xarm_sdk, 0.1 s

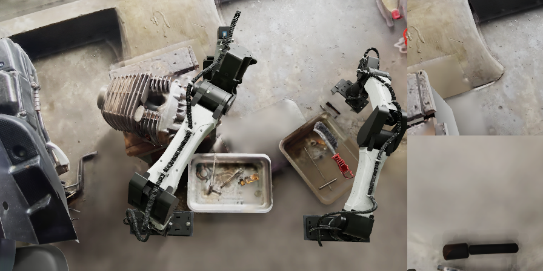R 507 -424 -279, 2 -3 -100, -70 -71 1, 94. L 467 107 142, 78 2 -63, 2 -100 0, 36. Camera 75 132 880, 22 3 -97, 3 -100 -2
right.set_servo_cartesian([506.8, -424.3, -279.2, 179.5, -2.0, -44.4])
right.set_gripper_position(847)
left.set_servo_cartesian([467.2, 106.8, 141.6, 179.9, -51.3, 1.3])
left.set_gripper_position(325)

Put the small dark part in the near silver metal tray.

right.set_servo_cartesian([506.5, -421.1, -280.1, 180.1, -1.3, -45.1])
right.set_gripper_position(850)
left.set_servo_cartesian([467.2, 106.8, 141.4, 179.9, -51.3, 1.3])
